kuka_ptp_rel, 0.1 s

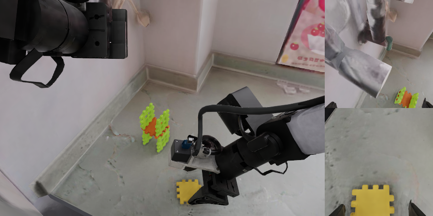R joints 33 85 30 -11 -32 -52, 179 -2 28, -1 64 -77, 100 4 2, 69. L joints -24 53 65 -48 -19 -12, 274 170 314, 84 -1 -55, -2 -100 -1, 92. Camera -67 40 494, 71 4 -70, 4 -100 -2

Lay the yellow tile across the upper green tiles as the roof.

R: PTP_REL {A1 0.12, A2 0.43, A3 -0.08, A4 0.59, A5 0.10, A6 0.06}
R: GRIP(70.1)
